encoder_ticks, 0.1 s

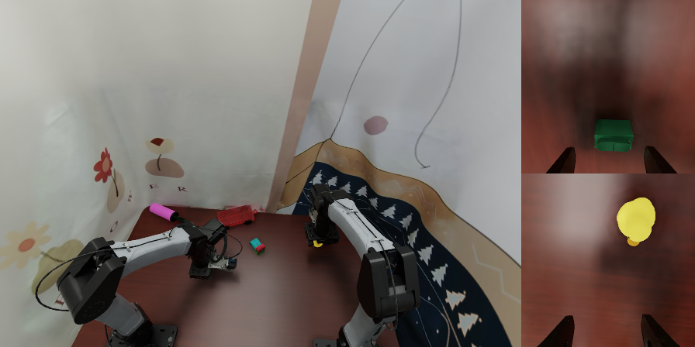R joints 15 99 80 -72 0 6, 299 -233 118, -2 -1 -100, 15 -99 0, 55. L joints -37 91 53 -52 0 53, 206 157 40, 0 -1 -100, -100 -2 0, 55. Camera -94 -54 865, 69 5 -72, 7 -100 1
2215,3175,2962,1227,2049,2117,55,1633,3084,2653,1459,2051,2646,55

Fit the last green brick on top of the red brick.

2215,3175,2962,1227,2049,2117,56,1626,3105,2640,1482,2045,2662,56
